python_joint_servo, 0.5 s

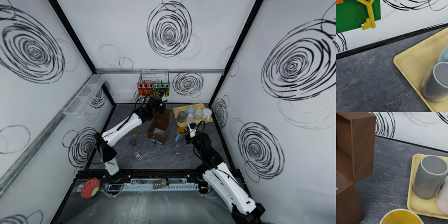R joints 27 31 34 -22 4 2, 241 -197 260, 88 37 -31, 38 -92 -1, 29. L joints -44 104 106 -34 -18 -11, 417 -24 326, 80 -34 -50, -39 -92 0, 35. Camera -121 -57 892, 64 -1 -77, -1 -100 1
right.servo_j([0.464, 0.534, 0.599, -0.387, 0.062, 0.032])
right.gripper.move(0.029)
left.servo_j([-0.766, 1.822, 1.854, -0.589, -0.318, -0.192])
left.gripper.move(0.035)

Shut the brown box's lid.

right.gripper.move(0.030)
left.servo_j([-0.728, 2.079, 2.325, -1.047, -0.231, -0.236])
left.gripper.move(0.036)
